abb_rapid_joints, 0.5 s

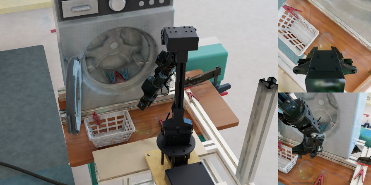R joints -12 6 48 41 36 -86, 245 9 102, 18 36 -92, 65 -74 -16, 31. Camera -645 296 915, 74 -22 -63, -29 -96 0
MoveAbsJ [-12.3,6.1,48.2,41.3,35.7,-86.3], vmax, fine, tool0;
g_MoveTo 30.9;

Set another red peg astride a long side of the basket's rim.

MoveAbsJ [-12.1,14.3,45.2,16.8,27.3,-53.2], vmax, fine, tool0;
g_MoveTo 31.6;
